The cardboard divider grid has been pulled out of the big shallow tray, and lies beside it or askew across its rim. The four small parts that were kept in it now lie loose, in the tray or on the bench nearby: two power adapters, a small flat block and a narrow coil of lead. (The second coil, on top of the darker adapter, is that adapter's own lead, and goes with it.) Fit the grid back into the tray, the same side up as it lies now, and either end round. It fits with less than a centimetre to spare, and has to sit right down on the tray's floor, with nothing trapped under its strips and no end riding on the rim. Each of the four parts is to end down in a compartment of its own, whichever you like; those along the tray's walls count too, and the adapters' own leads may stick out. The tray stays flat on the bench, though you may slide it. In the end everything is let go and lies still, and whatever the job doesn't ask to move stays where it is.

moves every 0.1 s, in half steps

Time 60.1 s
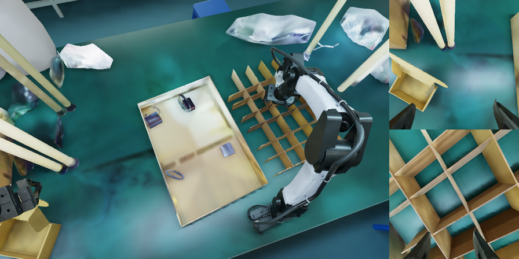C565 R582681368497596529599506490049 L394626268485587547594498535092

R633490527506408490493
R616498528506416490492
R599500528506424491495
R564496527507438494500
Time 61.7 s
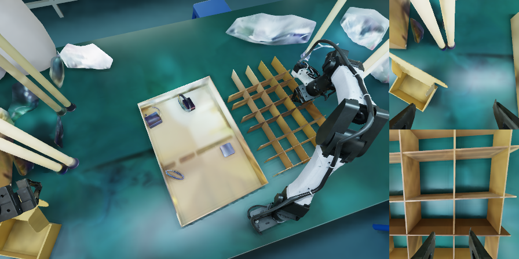C565 R606681372488596526592501540040 L394626268485587547594498535092

hold
hold
hold
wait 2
R497508497
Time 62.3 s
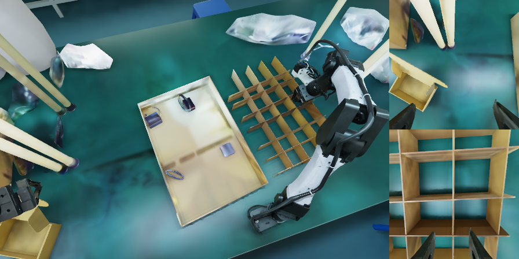C565 R607681372488596527592500540040 L394626268485587547594498535092

R495516491
R492538488
R488558482493500502500
R489564489493500502500
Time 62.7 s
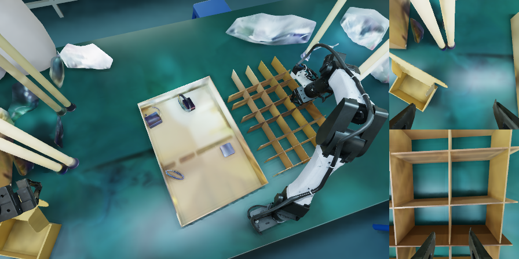C565 R607685373489595529592498540040 L394626268485587547594498535092

R489568496493500502500
R487566495490500503500
R486558492490500503500
R485538490490500503500
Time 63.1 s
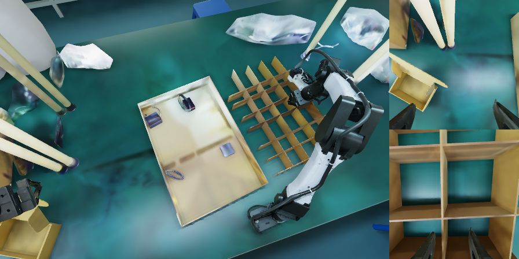C565 R608692375489595530592498540040 L394626268485587547594498535092

R484526485493500502500
R484520485493500502500
R485520483493500502500
R484516485493500502500
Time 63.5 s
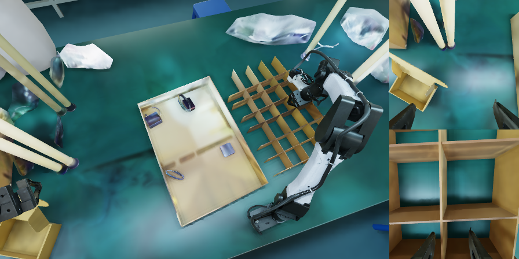C565 R608693375489595529592498540040 L394626268485587547594498535092

R484516485493500502500
R489512489493500502500
R492506493
R493504495
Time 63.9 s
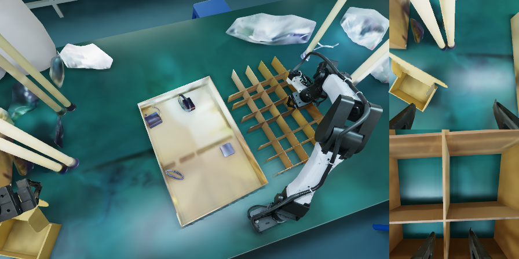C565 R607694374488595528592500540040 L394626268485587547594498535092

R495504496
R497504497
R499504497
hold
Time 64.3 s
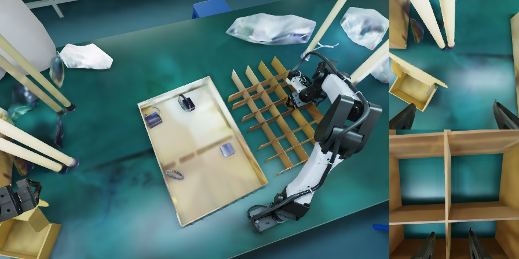C565 R607695374489596527592500539040 L394626268485587547594498535092

R500502500500500500460
R500502500500500500460
R500502500500500500486
hold
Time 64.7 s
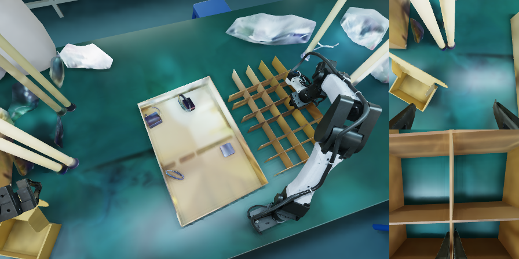C565 R606695373488596527592501539003 L394626268485587547594498535092

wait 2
R505476509505500498498
R510448519510500495498
R512416524513500494498
R511384528516500493498
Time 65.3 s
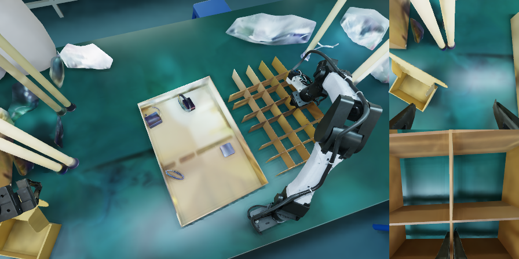C565 R607692373488596524592502539003 L394626268485587547594498535092

R508362523515500495498
R503352514514500497498
R476364501513500499498 L510504502500504500500
R450380491514500497498 L517506505497508501500
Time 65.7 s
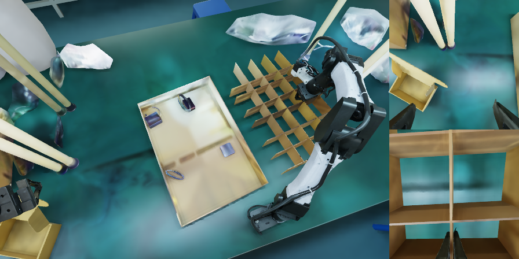C565 R605679371487597520592504539003 L394626268485587547594498534092

R412406478514500497498 L544516509497522501494
R390424469519500497498 L567526511495532502494
R376446455515502500498 L597538517491548505490
R379458452513506501498 L617542520491558507493
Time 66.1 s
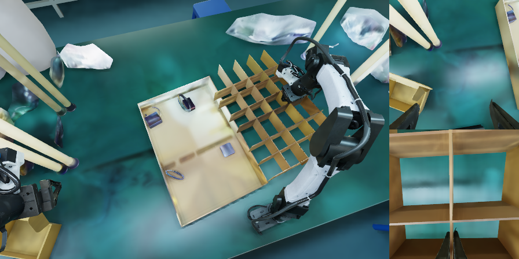C565 R585673364488597521590502543003 L407631271495588547599498515081

R382464451511508500498 L627548522491564507489
R383464452511510500498 L629550521490564509492
R383464454513510501498 L629552521490566509489
R385464455514510501498 L629552521490566509492
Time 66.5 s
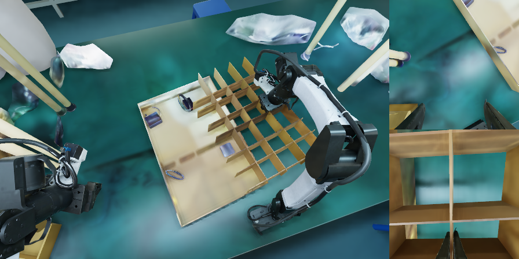C565 R564673354489597520590501544003 L431638276510590542597501476067

R385466455514510503498 L628558524487566510489
R385468455512512503498 L630564525485568511492
R384468457512512503498 L630564525485568511489
R386470457513514505498 L632562526487570510492
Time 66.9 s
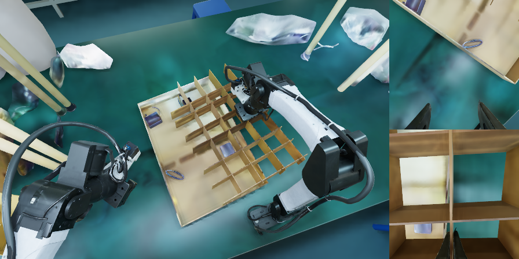C565 R542673345490597520589499546003 L454648281519594529582501442053

R387472460513514505498 L632554526491570507489
R391472461513516505498 L635542529494570504493
R405476469512514507498 L618528527496562500493
R418482479512514507498 L605522524496556499495
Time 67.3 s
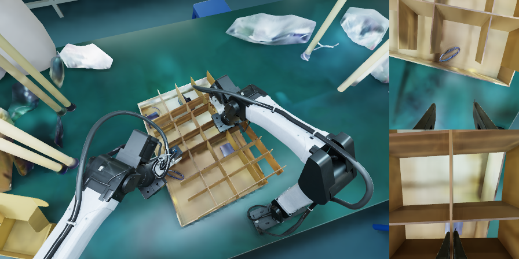C565 R524674336491597521589499545003 L474657286523596515558499418041

R445484493510514506498 L575512517499542497500
R461486502509512506498 L554506510500530496500
R478482513510510506498 L531498504501520496500
R485476518510508506498 L521494502501512496500
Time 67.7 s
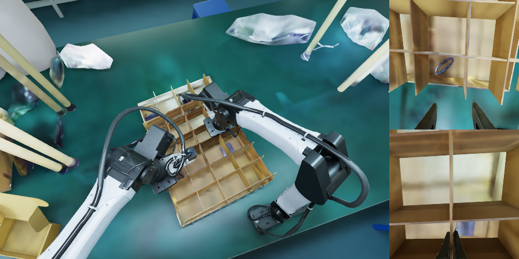C565 R519675333492597522591498542003 L481659287525596511546498411040

R488474519510506508498 L515494500501508496500
R489474517510504508498 L514494501501506498500
R489474517510502508498 L514496501499506497500
R489474517510500506498 L514496501499506497500
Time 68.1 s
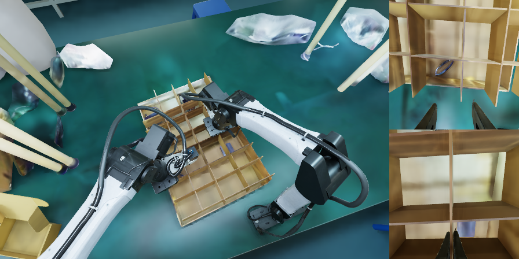C565 R518675333492597523592498540003 L482659288526596511545498411040

R492474516509500506498 L509498499
R492476514509500506498 L505500498
R494480510507500505498
R499486504
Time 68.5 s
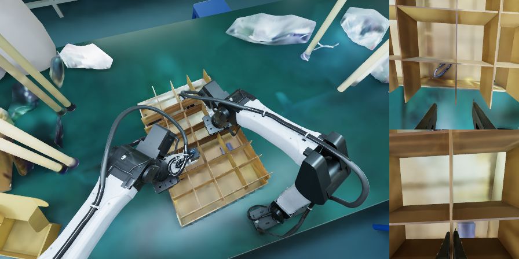C565 R517673335491596525592498540003 L483659287526596510543498410040

R499488502
R499490502
R500490500
R500492500
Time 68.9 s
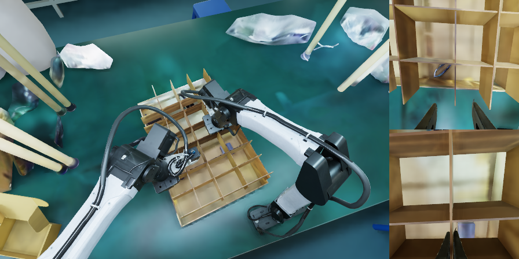C565 R517673335490596526592499540003 L483659287526596510543497410040

R500496500
hold
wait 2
L501508498
L500514494
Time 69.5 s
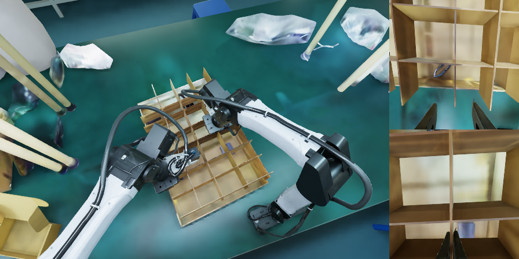C565 R517672335490596527592499540003 L483659288527596510543498410040

L504536495
L505558493498498499500
L504570491
L503570493
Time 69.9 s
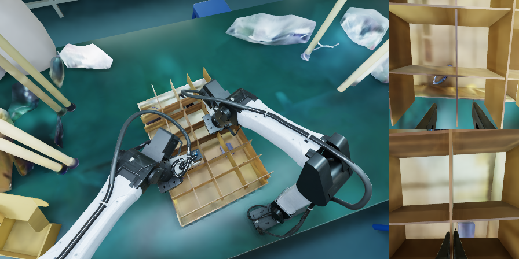C565 R517672335490596527592499540003 L485666289528595512542499409040

L502556494
L500548494495496502500
L497536490492496503500
L494528489492496503500
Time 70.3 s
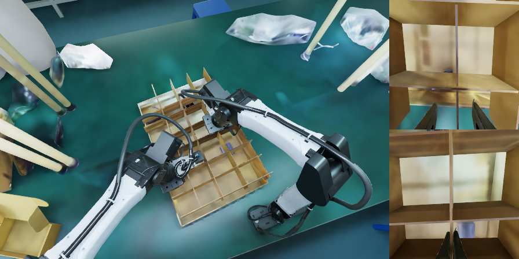C565 R517672335490596527592499540003 L486671290528595512541499409040

L494522489495496502500
L494520489495496502500
L494518489495496502500
L494518489495496502500
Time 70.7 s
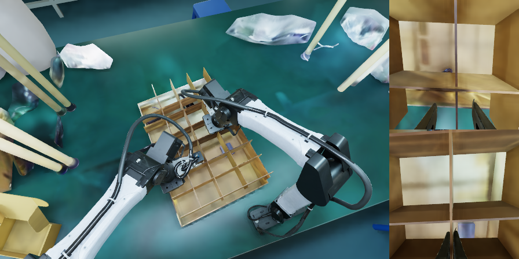C565 R517672335490596527592499540003 L486672289528595511542498409040

L495514491496496500500
L497508497
hold
hold
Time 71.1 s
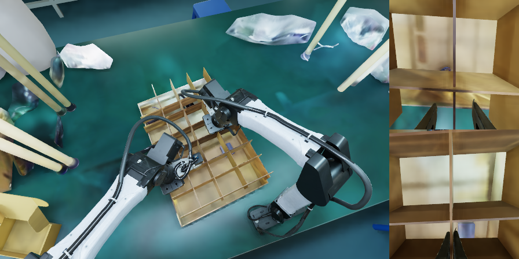C565 R517672335490596527592499540003 L486673288527596510543497410040

hold
L498498499500500500460
L498498499500500500460
L498498499500500500486
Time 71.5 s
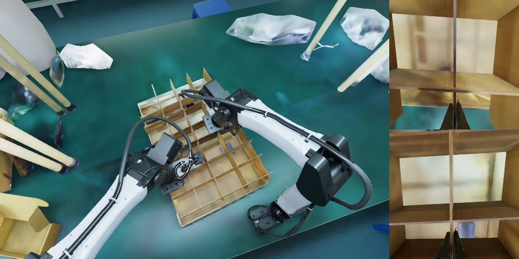C565 R517672335490596527592499540003 L486673288527596510543497410003

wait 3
R500510500 L498506499
R500518500 L500514500
R501524498 L498522499
R501530496 L499524497
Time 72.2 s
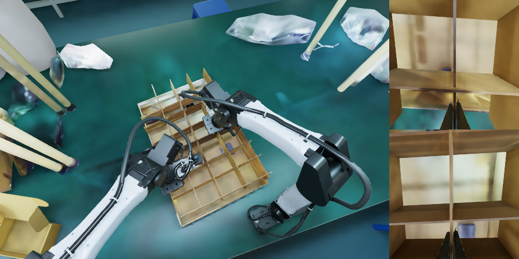C565 R517674336490596527592499540003 L486675289527596511543498410003

R501522496 L500518496
R501516496 L501510496
R501512496 L501506496
R501510496 L501506496
R501510496 L501504496
R501510496 L501504496
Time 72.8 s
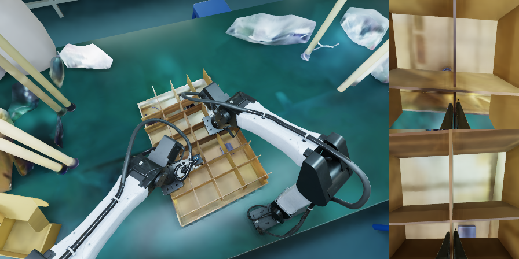C565 R517675335490596527592499540003 L485677289527596511543498410003

R501510496 L501504496
R501508498 L501504498
R503506499
R503506499
R503506499
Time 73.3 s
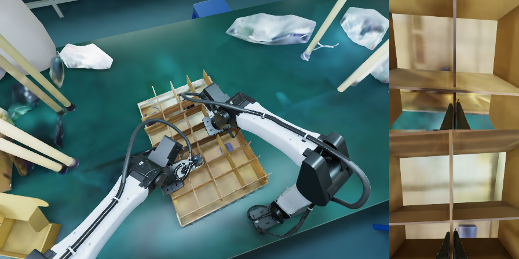C565 R517676335490596527592499540003 L485677288527596510543498410003

R501504498
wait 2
R499504502
R499506502 L499504502
R499510502 L499508502
R497514501 L499512502
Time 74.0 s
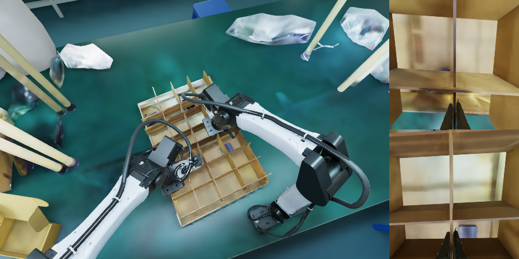C565 R517676335490596527592499540003 L485678288527596510543497410003

R499518502 L499518502
R499522502 L499522502
R499524502 L499524502
R499526502 L499524502
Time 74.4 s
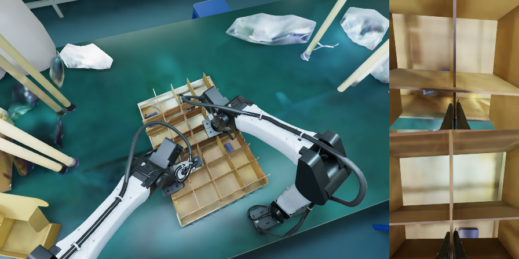C565 R517680335490596527592499540003 L485681288527596510543497410003

R503518499 L503518499
R506512496 L506512496
R507508494 L509508495
R509506493 L510506495
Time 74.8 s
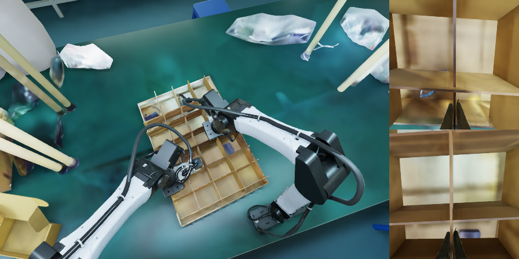C565 R517683334490596526592499539003 L486684287527596509542497409003

R509502493 L510504495
R512502492 L511504494
R510498491 L510502495
R509494493 L510498497
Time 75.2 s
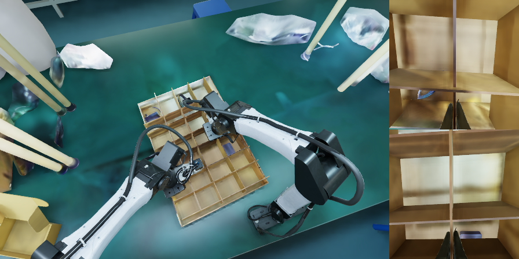C565 R518684334489596526592499540003 L486685287527596509543496410003

R509492493 L507496498
R509492493 L507496498
R509492493 L507496498
R509492493 L507496498
R509492495 L507496498
